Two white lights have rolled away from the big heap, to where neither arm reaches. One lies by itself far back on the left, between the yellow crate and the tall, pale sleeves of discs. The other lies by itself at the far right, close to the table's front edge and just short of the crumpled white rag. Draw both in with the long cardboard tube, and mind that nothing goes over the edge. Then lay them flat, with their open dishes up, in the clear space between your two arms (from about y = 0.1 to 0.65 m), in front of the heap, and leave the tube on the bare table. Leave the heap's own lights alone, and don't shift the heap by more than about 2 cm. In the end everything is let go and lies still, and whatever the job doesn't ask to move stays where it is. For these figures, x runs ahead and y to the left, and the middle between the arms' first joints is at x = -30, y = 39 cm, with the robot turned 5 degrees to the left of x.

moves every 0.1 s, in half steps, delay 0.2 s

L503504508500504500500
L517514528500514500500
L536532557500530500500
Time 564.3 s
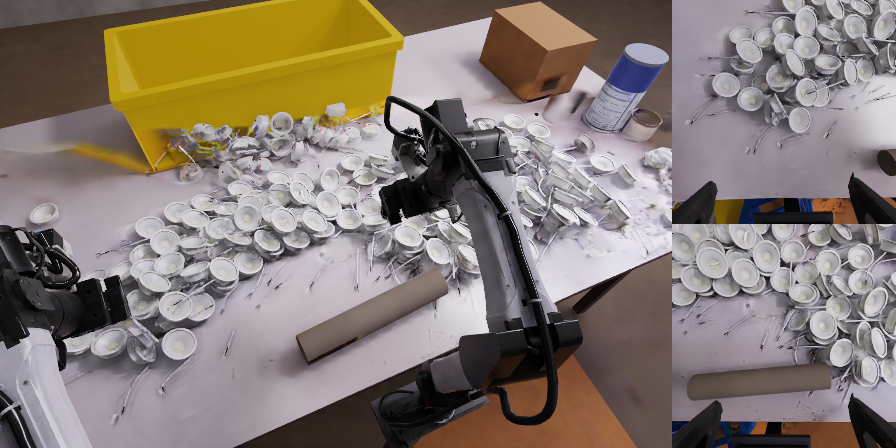C552 R533643371481589541593502538092 L407640318483588544593499538092

L562556588498548499500
L594578605498566499500
L631592611498580499500
L666604603498590499500
L695614584498596499500
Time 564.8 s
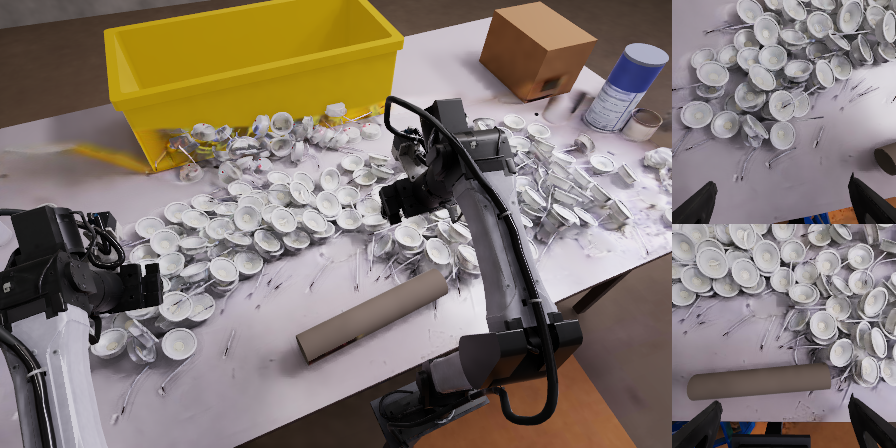C552 R533643371481589541593502538092 L418649334494588548599500512092

L715622555496598499500
L723624522496598499500
L720620491499596497500
L706614462501592498500
L682602440499584497500
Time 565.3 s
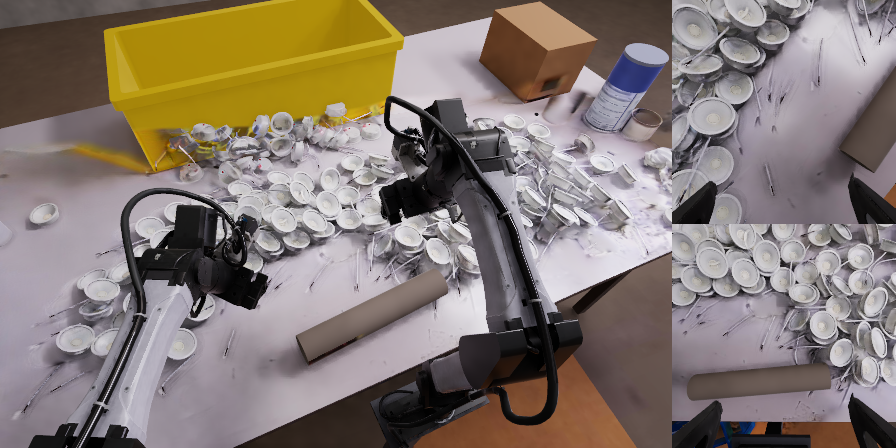C552 R533643371481589541593502538092 L455670349521588544590501456092

L651586432499572497500
L614568437499556497500
L572546453499538497500
L536524473499522497500
L518512488499512497500
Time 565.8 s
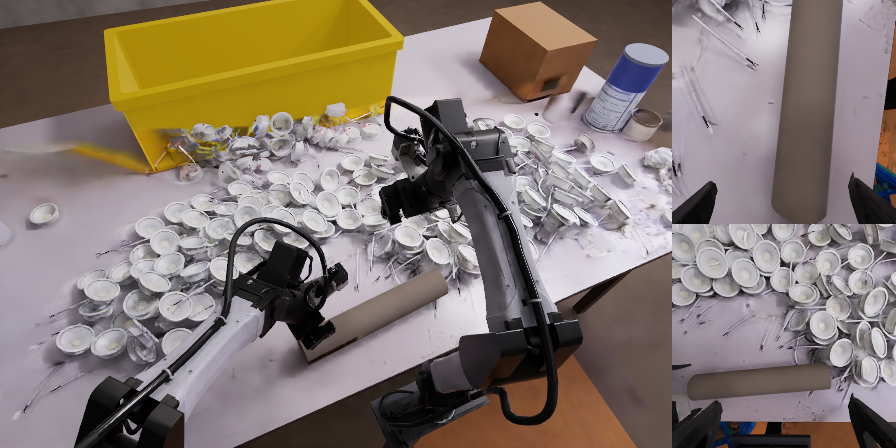C552 R533643371481589541593502538092 L493691339541587527553501415092

L511508494501508498500
L511508494499508497500
L509508493499508497500
L509508493499508497500
L509506493499506497500
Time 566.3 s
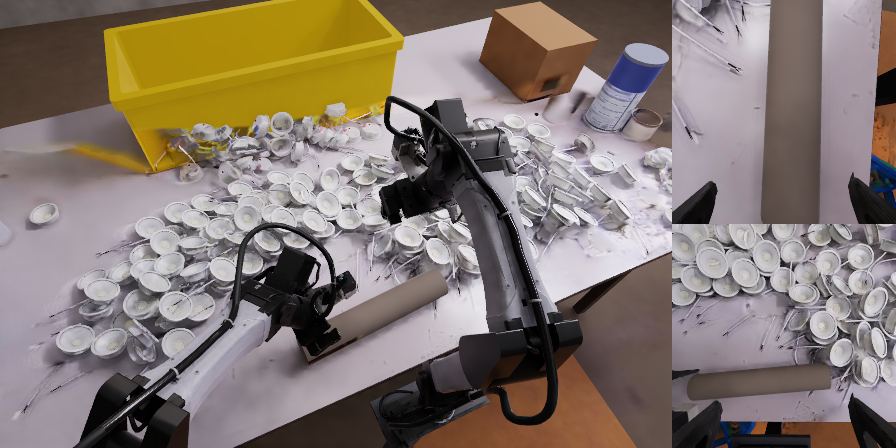C552 R533643371481589541593502538092 L495692338542587525549501413092

L506504496
L503502497
hold
hold
hold
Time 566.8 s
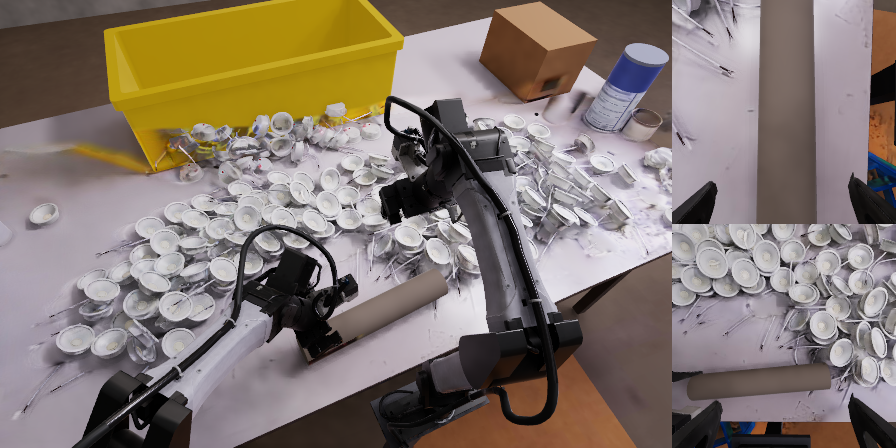C552 R533643371481589541593502538092 L496693337544587523546500411092

hold
L504516501
L507532503
L508546501
L508550501
L508548501
L508546501
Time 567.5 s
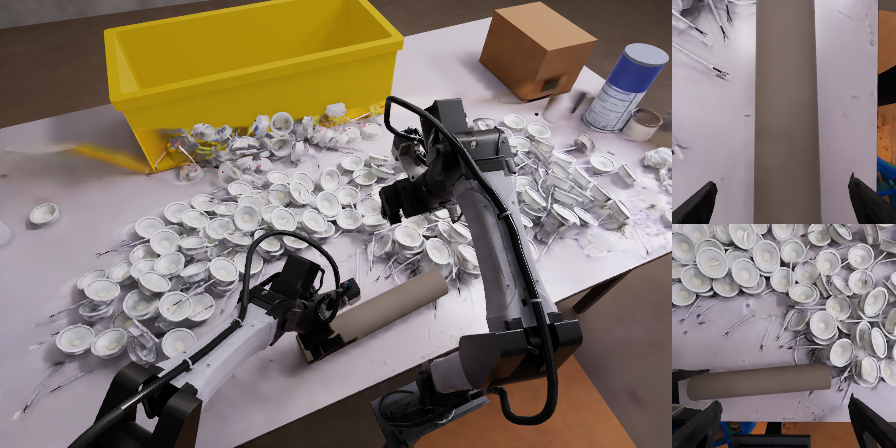C552 R533643371481589541593502538092 L498698337545586524545501411092

L503530499
L502528501
L502526505
L503530503
L498522499497496503500
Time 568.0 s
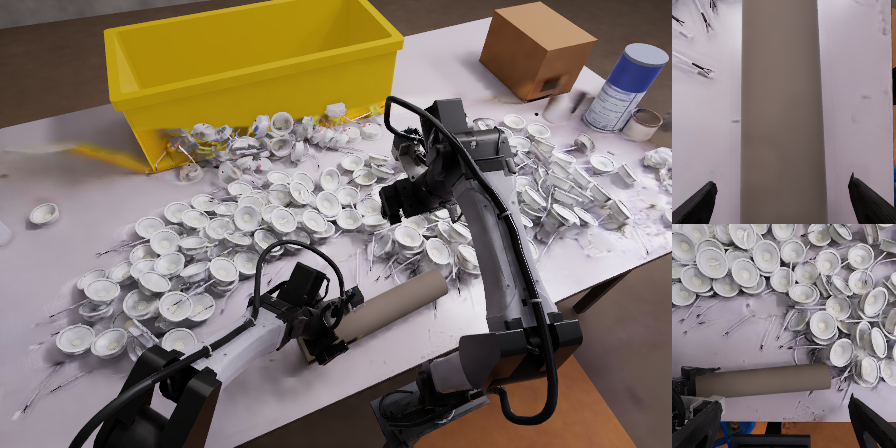C552 R533643371481589541593502538092 L500706338546586523544501410092

L499518502
L499516504
L499518504
L499520502499494502500
L500520504499494502500
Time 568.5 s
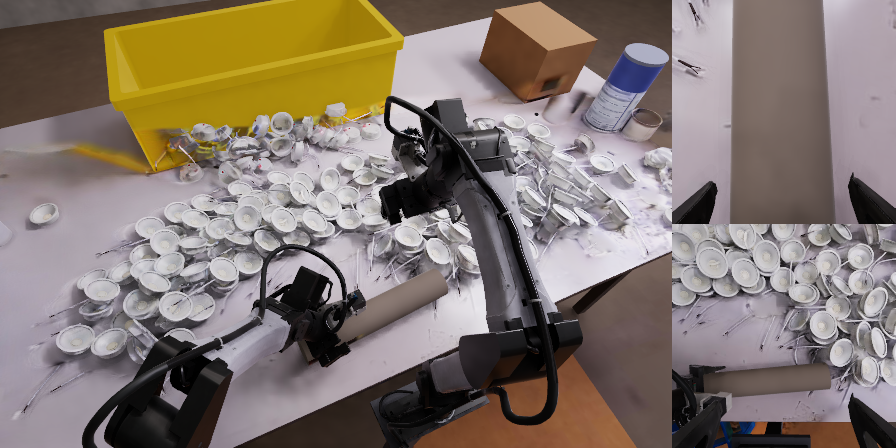C552 R533643371481589541593502538092 L501710338546586522543500410092

L499516502499494504500
L495512502499494504500
L495504502499494502500
L494504504499494502500
L494502504499494502500
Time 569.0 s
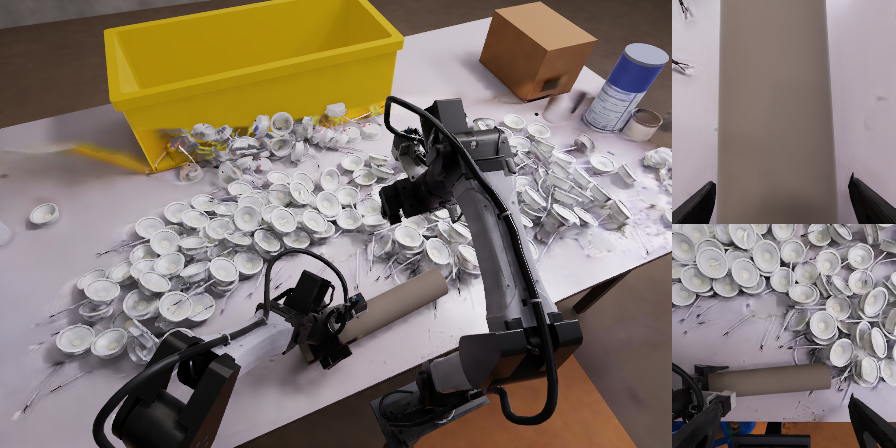C552 R533643371481589541593502538092 L502713338546586522543500410092

L494502504499494502500
L494502504
L494502504
L497502503
hold
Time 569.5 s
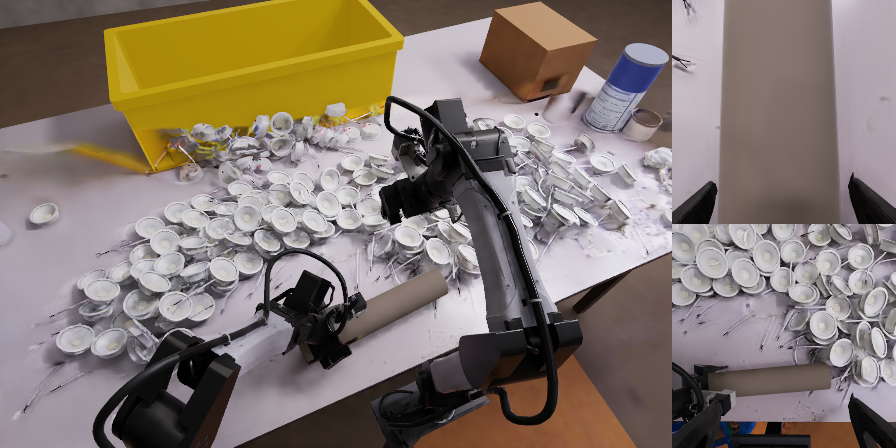C552 R533643371481589541593502538092 L501713338545586523545500411092

hold
hold
hold
L500498500500502500460
L502498501500502500460
L505470504508502497460
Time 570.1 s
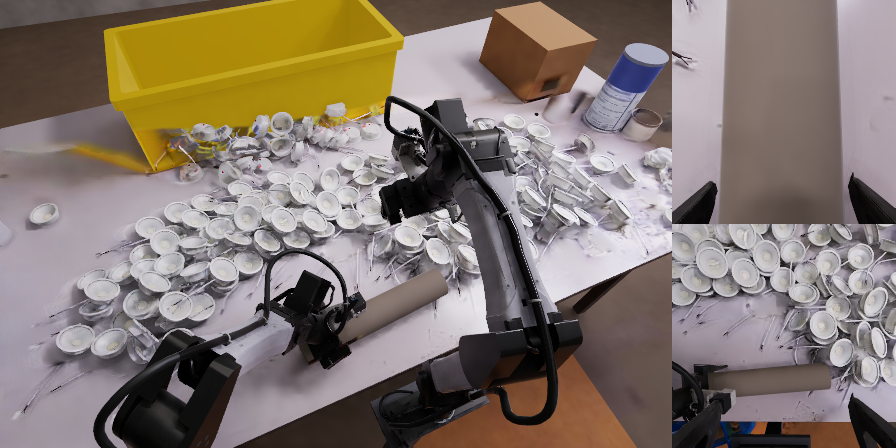C552 R533643371481589541593502538092 L501713338544587523546500411092

L507442509514502492460
L501410513515500489460
L500380517517498483460
L494352521511496478490
L485330528504492474490
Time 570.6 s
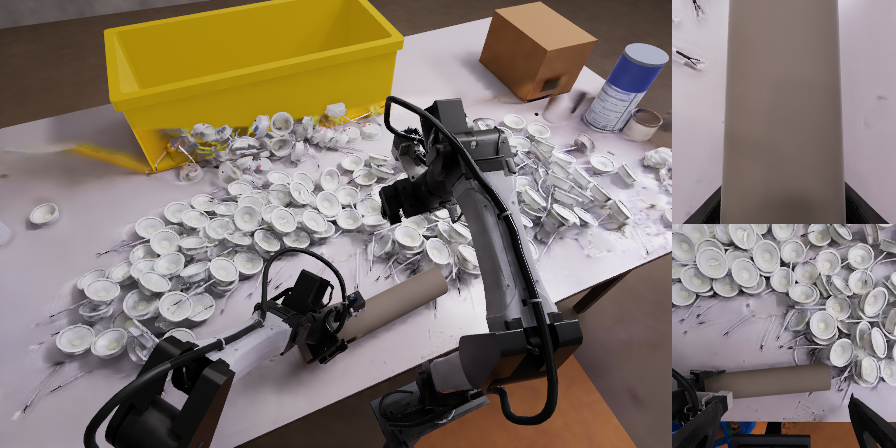C552 R533643371481589541593502538092 L500709337544586524546501411070

L496358533508494475490
L487360538505490472490
L469364531492484471490
L447376544487474472490
L447388559493470469490
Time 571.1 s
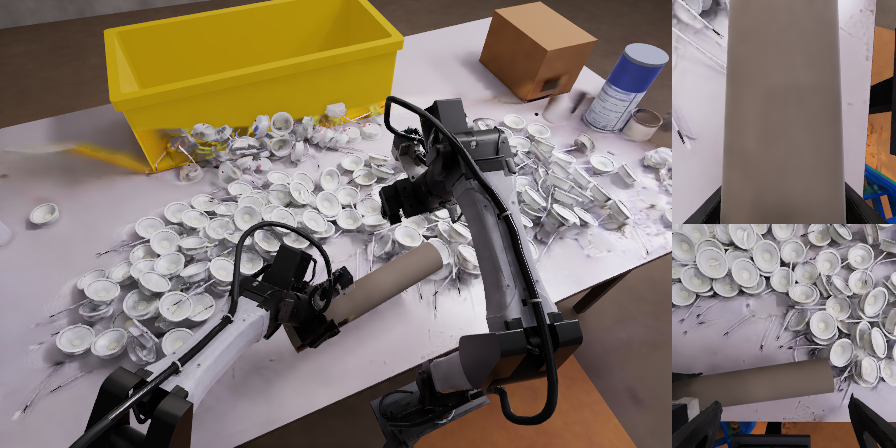C552 R533643371481589541593502538092 L494691339547586521553492415070

L467420545497478475490
L465442540492478476490
L454454540488476476490
L461454539493478478490
L457448544494476476490
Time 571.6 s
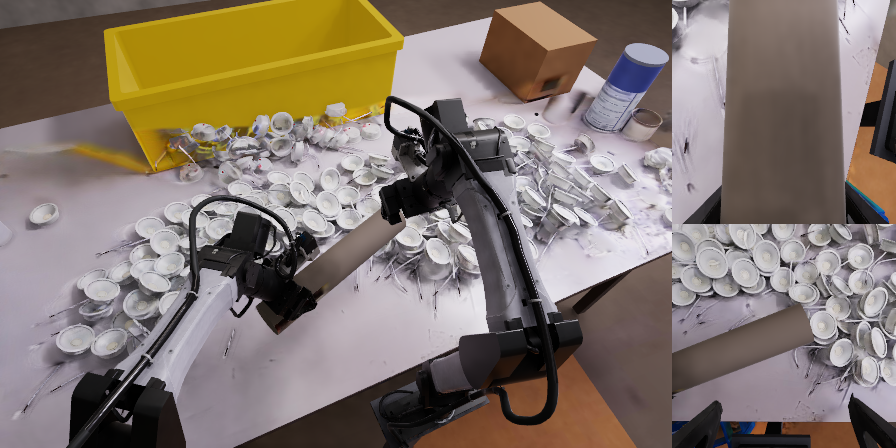C552 R533643371481589541593502538092 L482680346551583522567478429070

L454446540492474476490
L461448539496478477490
L454450540496474477490
L451448539493472474490
L460450536498478478490
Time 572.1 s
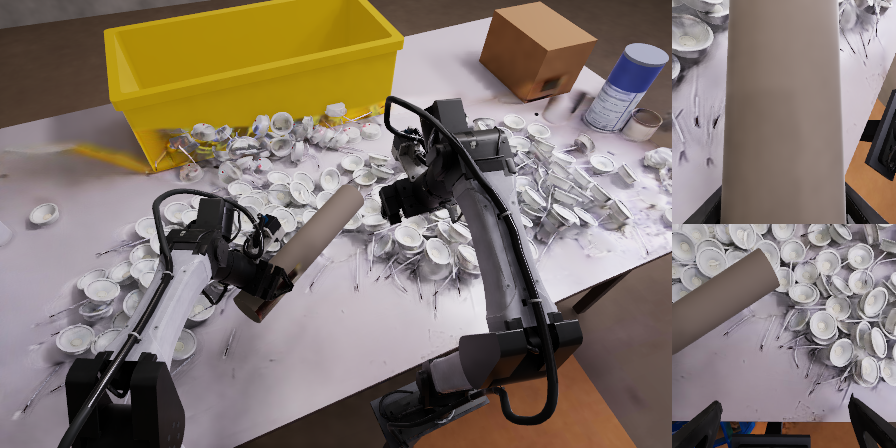C552 R533643371481589541593502538092 L470678353552582523577465447070

L453450538499476476490
L449448538496474473490
L457450535499478476490
L451450537501474475490
L448448534500472472490
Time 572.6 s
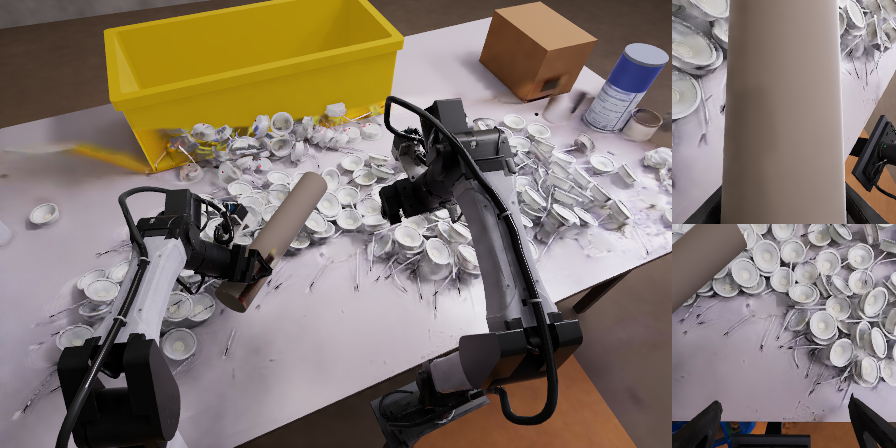C552 R533643371481589541593502538092 L458676358555579526582454467070

L458448531503476475490
L449450532502474473490
L445446532503474469490
L453448527506478472490
L447446527507476471490
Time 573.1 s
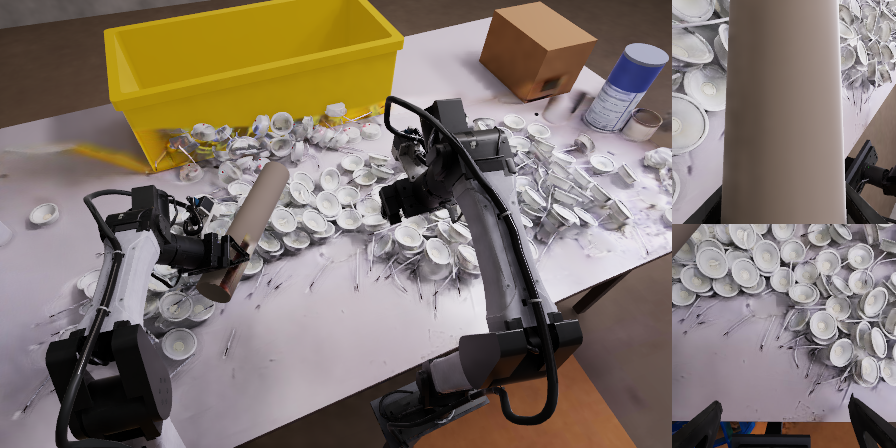C552 R533643371481589541593502538092 L447674363558575532581443486070

L444442528507474466490
L453444527509480471490
L446444524508478469490
L443440525509476467490
L453442522511480472490
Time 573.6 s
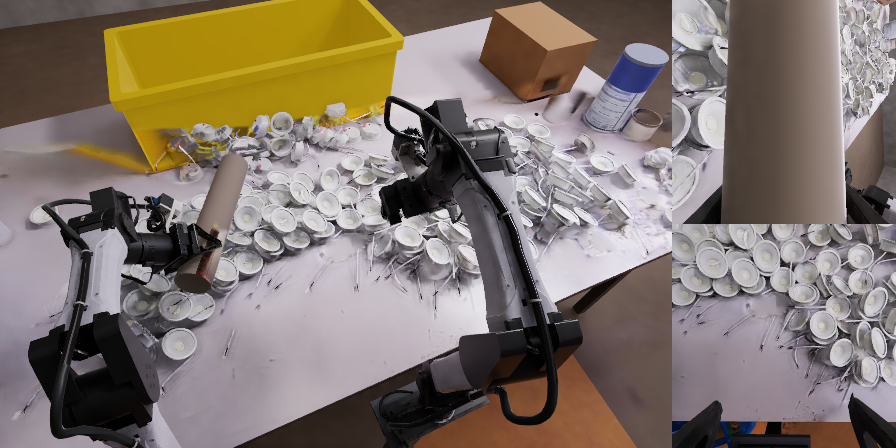C552 R533643371481589541593502538092 L434672367561568541574432503070

L445442521512478470490
L440438526513476466490
L448440525513480471490
L440438522514478469490
L437434525515478467490
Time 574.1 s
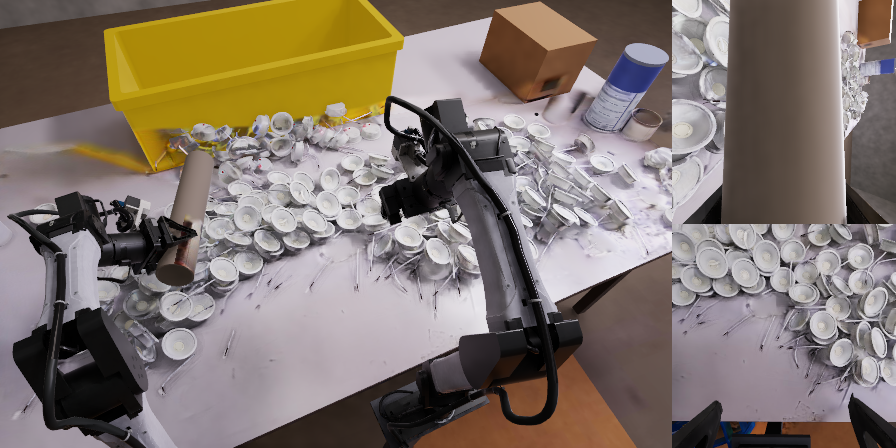C552 R533643371481589541593502538092 L422669370562559551560422517070

L446436522515482472490
L439436519516480470490
L434432520517478466490
L446434518516484470490
L441434514513482466490
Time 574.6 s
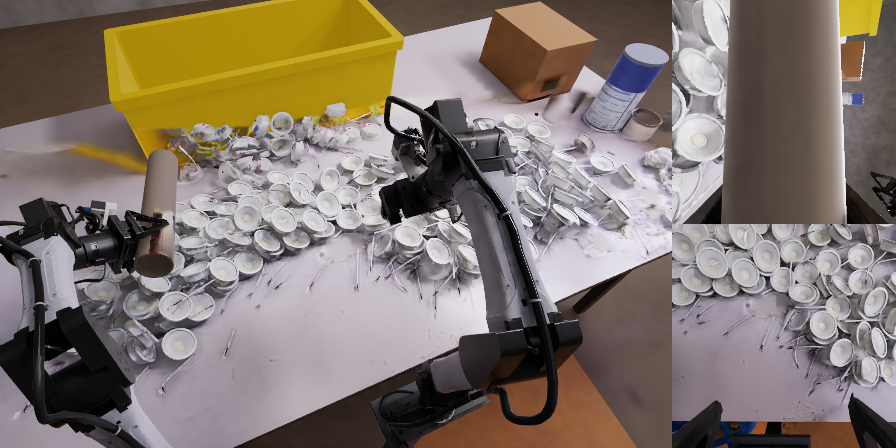C552 R533643371481589541593502538092 L409667374561549562544414526070

L436432516516480465490
L447436514515484472490
L441434507511482466490
L435436511510480463490
L448440508510484468490
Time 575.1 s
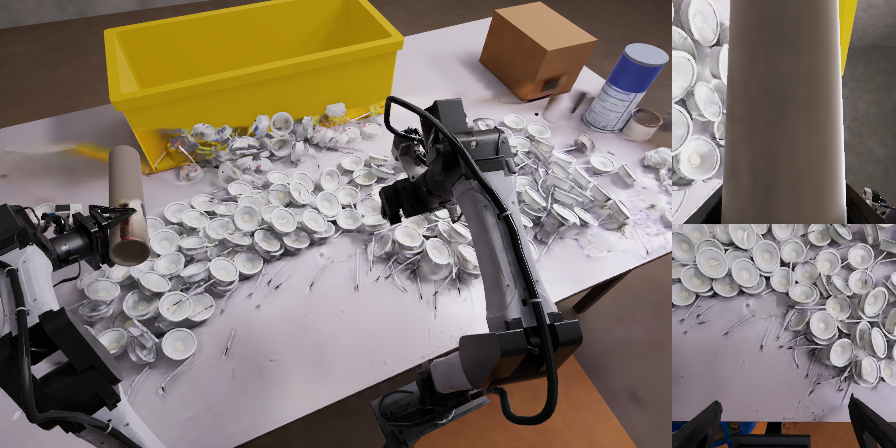C552 R533643371481589541593502538092 L395663377556537574525407528070

L442444501506482464490
L437448503504482461490
L449462498501486464490
L443476497497484458490
L435478503499482459490
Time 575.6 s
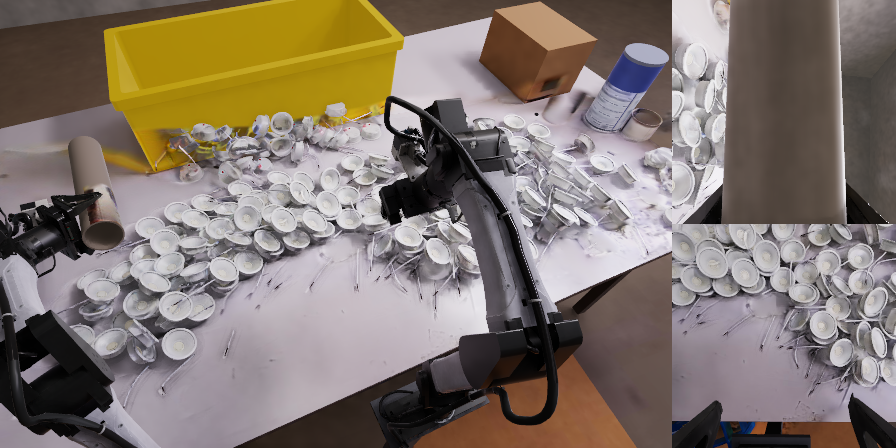C552 R533643371481589541593502538092 L381655381548524584507403524070

L442480499497486463490
L435492496492484460490
L426492502493484463490
L425480505498484471490
L419472505500482477490
